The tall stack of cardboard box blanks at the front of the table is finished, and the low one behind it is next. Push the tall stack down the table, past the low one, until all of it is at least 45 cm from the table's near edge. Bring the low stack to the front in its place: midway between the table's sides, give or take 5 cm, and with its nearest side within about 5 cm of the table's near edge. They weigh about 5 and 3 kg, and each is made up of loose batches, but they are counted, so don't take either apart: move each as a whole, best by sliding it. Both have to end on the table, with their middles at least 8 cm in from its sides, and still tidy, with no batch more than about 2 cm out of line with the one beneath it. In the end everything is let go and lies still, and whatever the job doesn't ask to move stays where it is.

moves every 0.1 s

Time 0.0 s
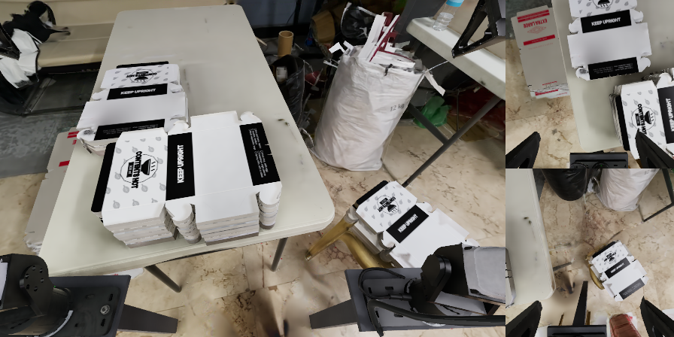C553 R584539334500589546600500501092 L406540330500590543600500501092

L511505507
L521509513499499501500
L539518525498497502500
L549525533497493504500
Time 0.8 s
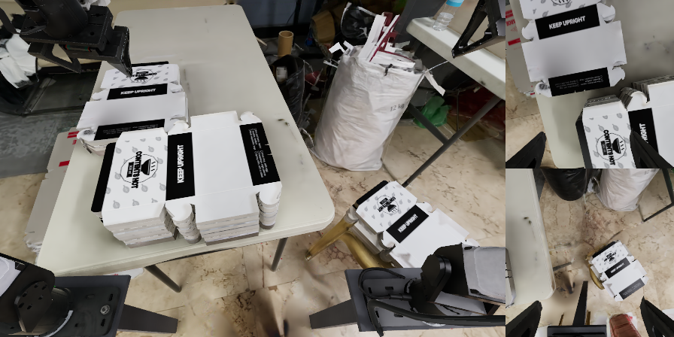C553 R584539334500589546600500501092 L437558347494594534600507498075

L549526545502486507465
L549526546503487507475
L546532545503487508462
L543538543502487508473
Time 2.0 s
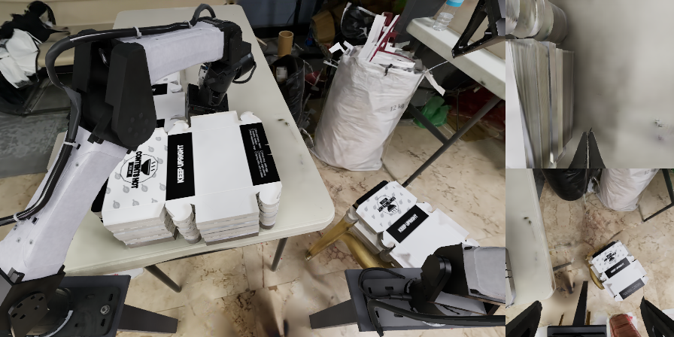C553 R584539334500589546600500501092 L461610374455588514589541521000

L493508509505495505500
L495502509505497503500
L496499507504498502500
L497499506503499502500
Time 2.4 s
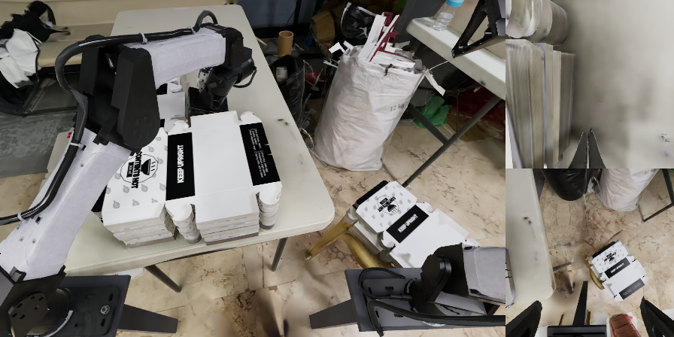C553 R584539334500589546600500501092 L461612374453587514587543524000

L497499506503499502500
L497499506503499502500
L497500505503499501500
L498501503
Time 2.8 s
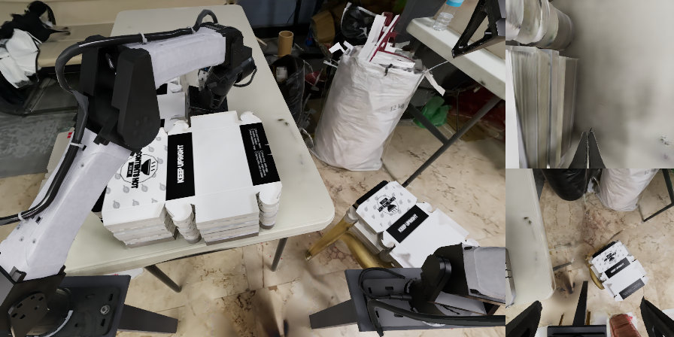C553 R584539334500589546600500501092 L460611375452586516587543525000

L498502501
L498502500
L499502500
L499502499
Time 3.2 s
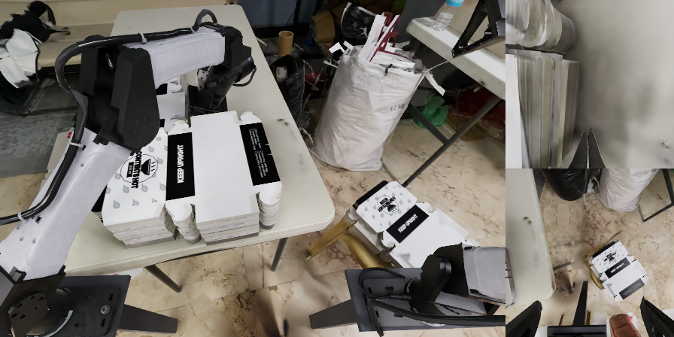C553 R584539334500589546600500501092 L460611376452586516586543526000

L500502499
L500502498
L499502498
L500502498
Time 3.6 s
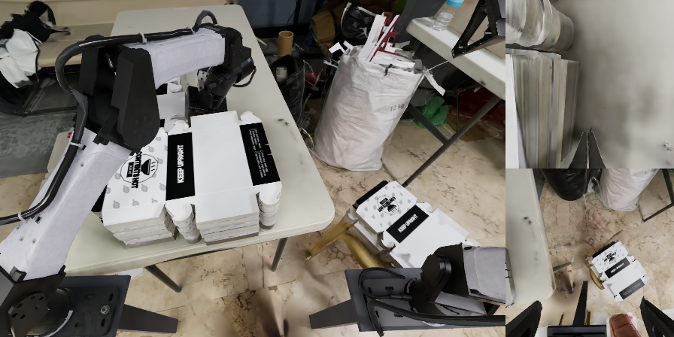C553 R584539334500589546600500501092 L460612376452586516586544526000

hold
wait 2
L497499502
L493499503502500499500
L487498500501500500500
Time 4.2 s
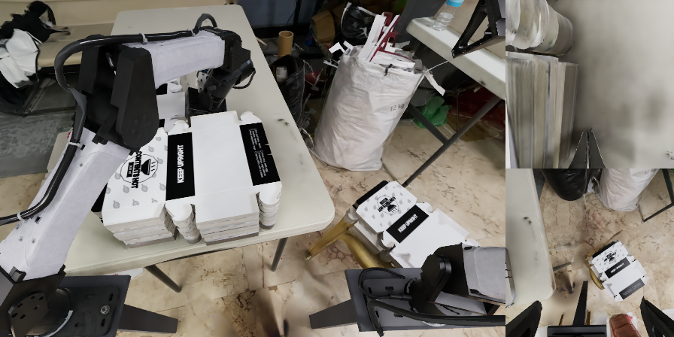C553 R584539334500589546600500501092 L459613376451586517586543527000

L481494493498500501500
L480494492496499502500
L482493494496499503500
L480490494496499505500
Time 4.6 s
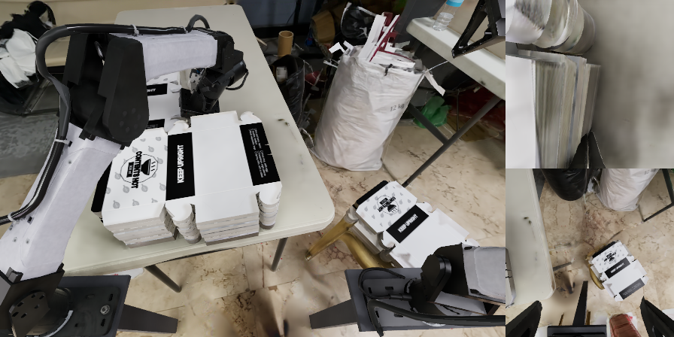C553 R584539334500589546600500501092 L454613375449585515585546527000

L474487493495499508500
L469485492495499510500
L465483494496499511500
L460482495496499512500
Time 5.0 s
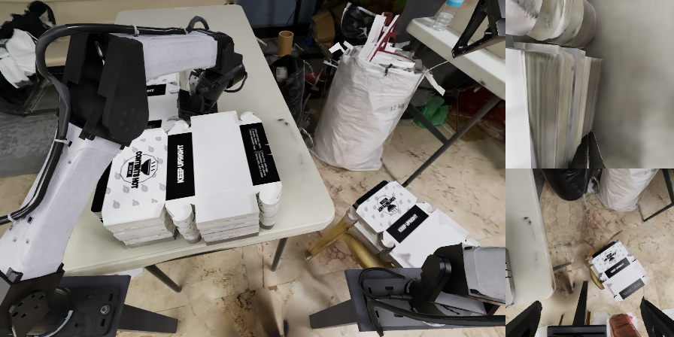C553 R584539334500589546600500501092 L452613372447584511583550524000

L455481493496499513500
L449481491496500512500
L445481491496501512500
L442480493497502511500
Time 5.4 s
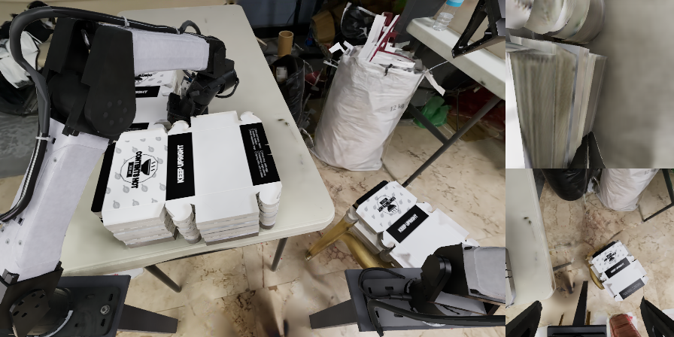C553 R584539334500589546600500501092 L445613368442581507581556519000

L440480494498502511500
L439479495499503511500
L438479497500504511500
L436478497502505512500
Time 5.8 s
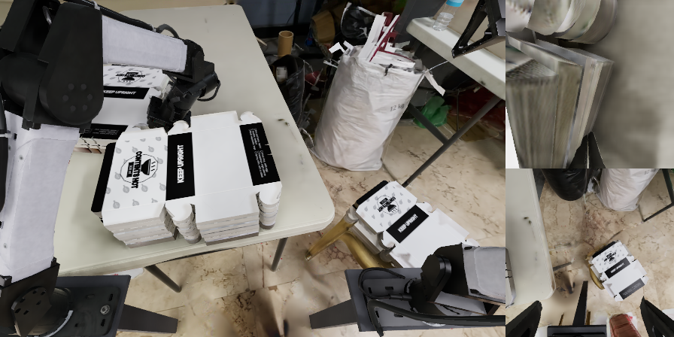C553 R584539334500589546600500501092 L433613364440580507580558514000

L435477497502505512500
L438477494502503512500
L440476492502501512500
L454476496502500511500
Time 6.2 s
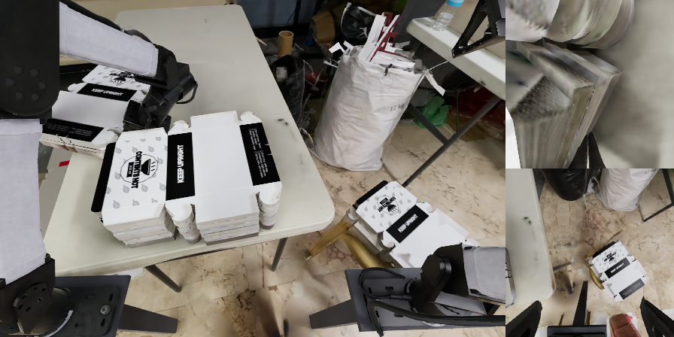C553 R584539334500589546600500501092 L421613360438578507579561510000

L467476501503500510500
L487481505504501505500
L500486505504502499500
L507489504503502496500
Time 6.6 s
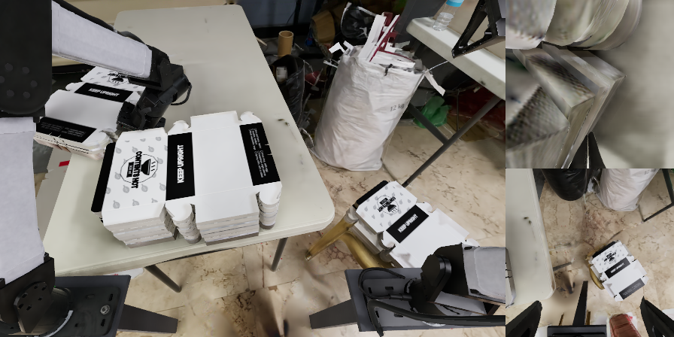C553 R584539334500589546600500501092 L418613359437578506578562509000

L514493502502503493500
L514493503502503493500
L512492502502502494500
L510493501502501494500
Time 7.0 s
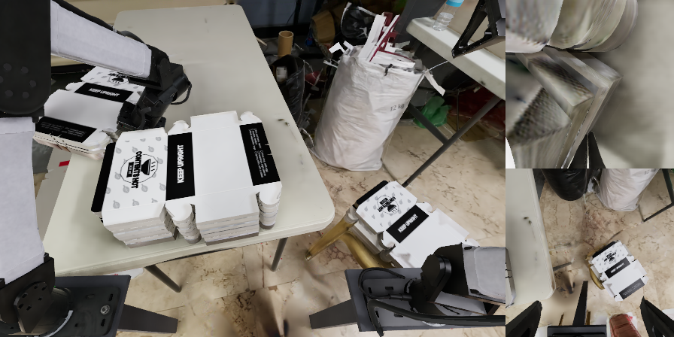C553 R584539334500589546600500501092 L419613359438578507578561508000

L510492501502501494500
L510492501502501494500
L510492501502501494500
L508493502502501496500
L505494502
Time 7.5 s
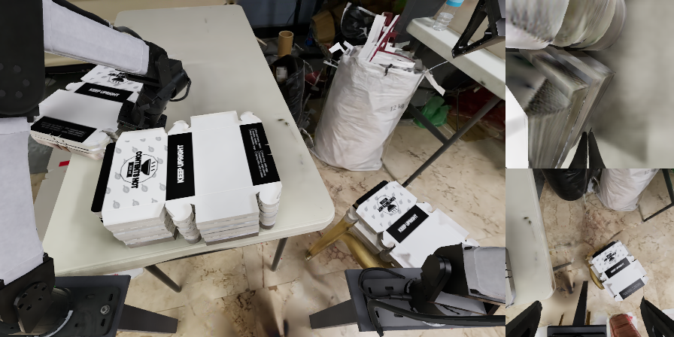C553 R584539334500589546600500501092 L421612359442581508582557509000

L503496501
L501497501
L499498501
L499498501
L499499501
L499499501
L499499501
L499499501
L498499501
L499499501
hold
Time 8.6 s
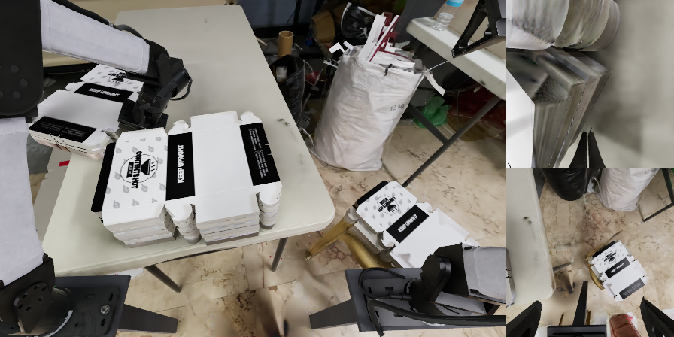C553 R584539334500589546600500501092 L422611359443581509582557509000

hold
hold
hold
L506498498
L513496496
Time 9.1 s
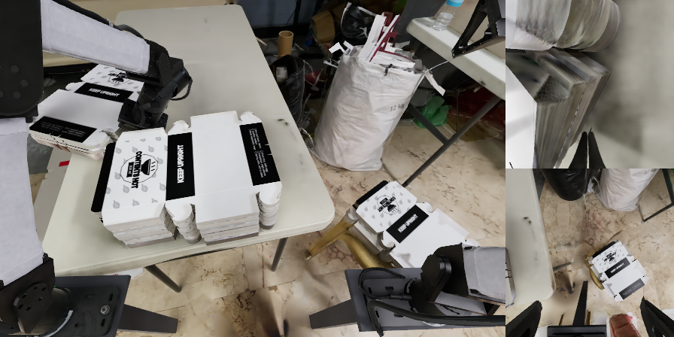C553 R584539334500589546600500501092 L422611359442581509581557508000

R491506493501500502500 L519490502501499495500
R482512485502501505500 L521484511502497491500
R466521472505502509500 L522475521504495482500
R453526463508503514500 L525471522504494476500
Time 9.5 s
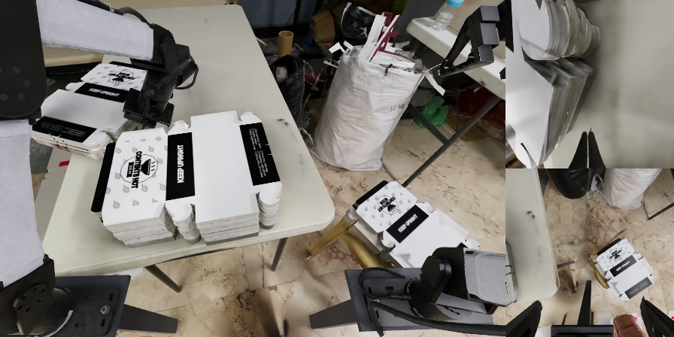C553 R578546328496588547600504501092 L428605362448585510586551509000

R446530457508503517500 L521472515503495472500
R446532458506505519500 L514470509504496471500
R448534461504506520486 L506470500504498471500
R452534462503509521486 L503471494504500472500
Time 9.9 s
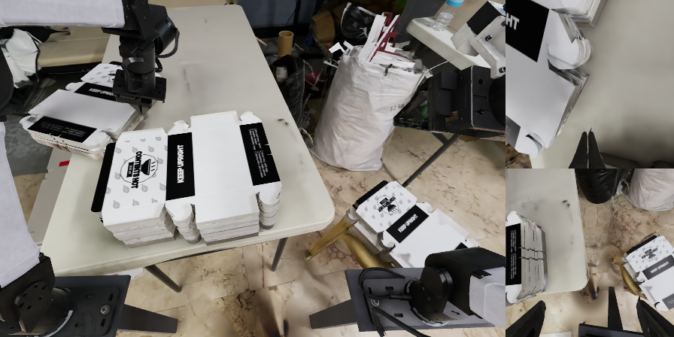C553 R558557312478581554597521508082 L430594365471594514595527516000

R461532467502511519480 L499480487503503475500
R469528472502514517486 L497490482501504478500
R476524479501516515481 L496498480500505480500
R480522484502518514487 L495500480500506481500
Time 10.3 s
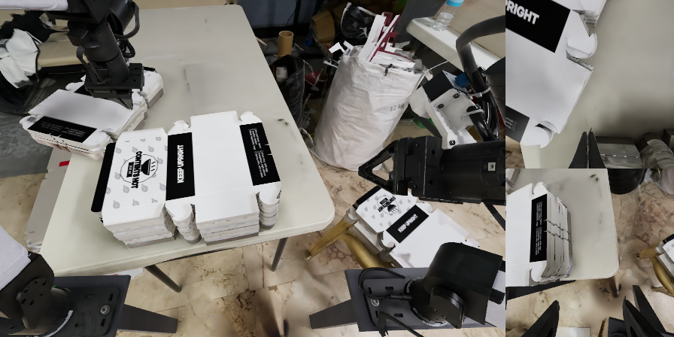C553 R544568299464577553593535511055 L427588361490597521598507516000

R480521488503519515480 L493499477502507481500
R477522489504520516485 L492499475503507481500
R471526488505521519473 L489501469506508480500
R464530487505521522480 L488504466508510478500
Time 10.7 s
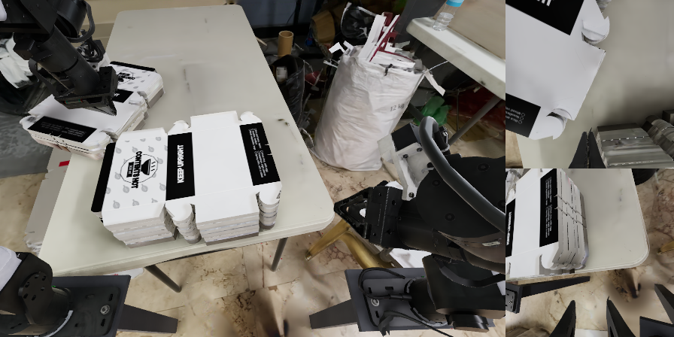C553 R532579290456572554588548507023 L420586353505596529599491513000

R460535488504522524473 L489511460509512477500
R458536490504522525481 L493515459511514476500
R462534495503520523500 L501521461511515476500
R467532499503517520500 L507523464512515477500
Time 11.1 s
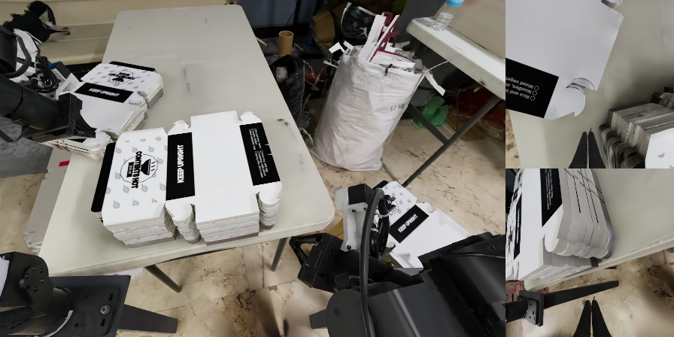C553 R514593283449560561573568495000 L413592339524589540596472505000

R470529503502515518500 L514526469512515479500
R472528504502512516500 L518527471512514480500
R474529508502511514500 L523529474513513481500
R475529511502510512500 L525531475513512481500
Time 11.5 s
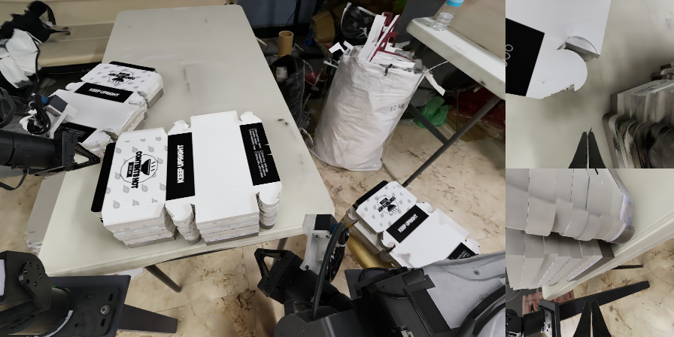C553 R501603282443550565556582486000 L415602331539578548591460491000

R480526513502510509500 L527529478511511482500
R485522515502509506500 L527525481509509483500
R490511513502508505500 L524518486505507486500
R493502510502506504500 L519510488502505488500
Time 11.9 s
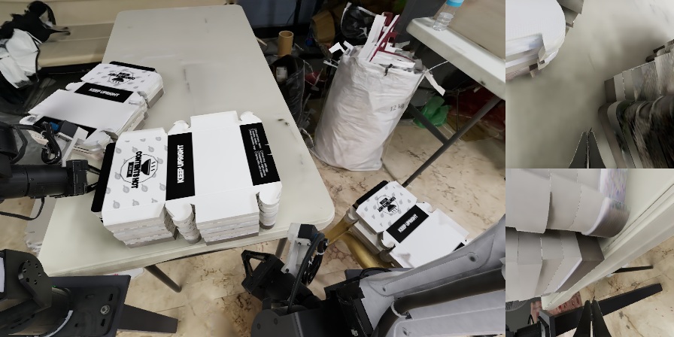C553 R496612284444548568551584482000 L420610326549570553587454481000

R494496507502505504500 L513504493501504490500
R495494506502504503500 L510502495500503491500
R496494505502504503500 L509502495499502492500
R496494505501504503500 L508501496500502493500
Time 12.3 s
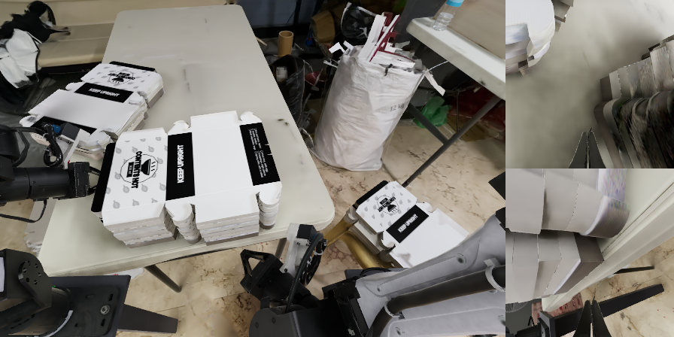C553 R496612285444547568550585482000 L421610326551568552585452479000

R496494505501504503500 L508501496500502493500
R497495505501503502500 L506501496500501494500
R500498503 L504500498500501496500
L503499499
